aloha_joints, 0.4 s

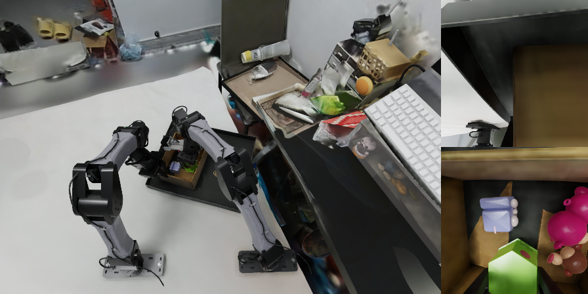R joints 33 134 120 -73 -11 -39, 372 53 64, -8 18 -98, 94 -30 -14, 48. L joints -3 109 78 -67 29 -68, 309 139 75, -15 -46 -87, 93 -37 3, 3. Camera -85 -50 945, 51 -3 -86, -3 -100 2
[-0.049, 1.894, 1.360, -1.174, 0.501, -1.195, 0.04, 0.583, 2.343, 2.096, -1.282, -0.185, -0.678, 0.52]

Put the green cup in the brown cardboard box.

[-0.049, 1.894, 1.360, -1.174, 0.501, -1.195, 0.00, 0.595, 2.359, 2.079, -1.264, -0.163, -0.675, 0.04]
